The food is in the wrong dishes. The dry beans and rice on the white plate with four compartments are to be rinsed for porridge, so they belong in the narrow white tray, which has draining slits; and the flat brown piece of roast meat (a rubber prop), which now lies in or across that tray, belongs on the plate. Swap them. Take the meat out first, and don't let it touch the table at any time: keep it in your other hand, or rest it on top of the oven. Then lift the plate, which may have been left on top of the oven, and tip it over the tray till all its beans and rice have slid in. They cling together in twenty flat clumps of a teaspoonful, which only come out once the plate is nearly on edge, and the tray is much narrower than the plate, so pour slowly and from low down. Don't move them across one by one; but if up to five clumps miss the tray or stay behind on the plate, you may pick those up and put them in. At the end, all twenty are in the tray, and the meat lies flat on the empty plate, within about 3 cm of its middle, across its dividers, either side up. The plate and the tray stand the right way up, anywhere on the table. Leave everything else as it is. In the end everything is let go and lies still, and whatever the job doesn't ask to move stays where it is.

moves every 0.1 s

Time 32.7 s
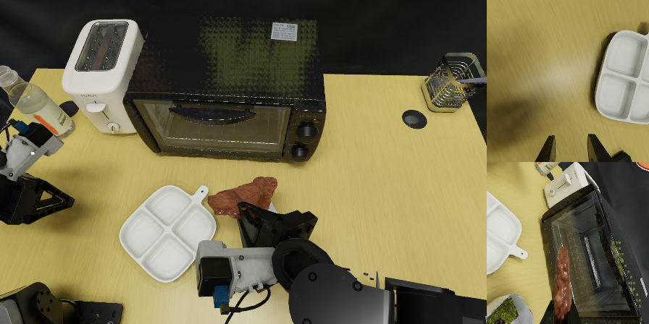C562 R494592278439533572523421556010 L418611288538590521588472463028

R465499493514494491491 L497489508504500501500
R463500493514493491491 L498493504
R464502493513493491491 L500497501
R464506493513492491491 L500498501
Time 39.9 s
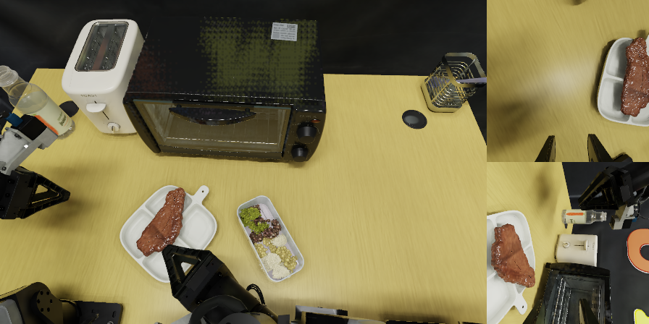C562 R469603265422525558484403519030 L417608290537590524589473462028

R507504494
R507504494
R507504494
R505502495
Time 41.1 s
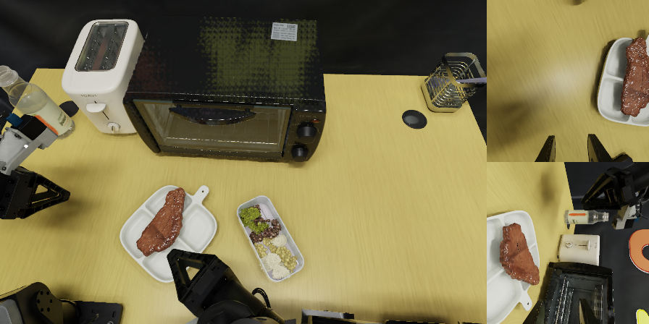C562 R471604263422526557483404521030 L417608290537590524589473462028

hold
hold
hold
hold
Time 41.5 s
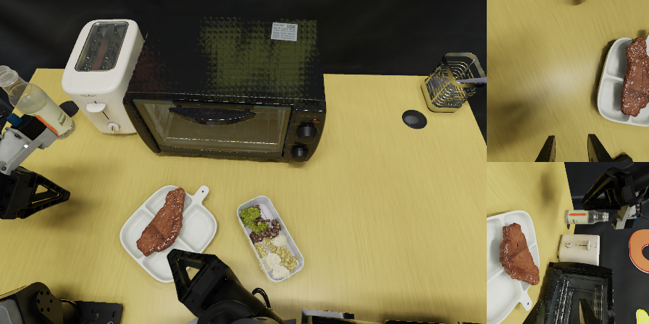C562 R471604263422526557483404521030 L417608290537590524589473462028

hold
hold
hold
hold
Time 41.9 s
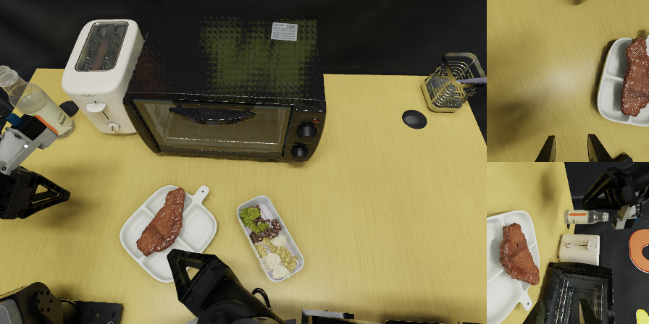C562 R471604263422526557483404521030 L417608290537590524589473462028

done
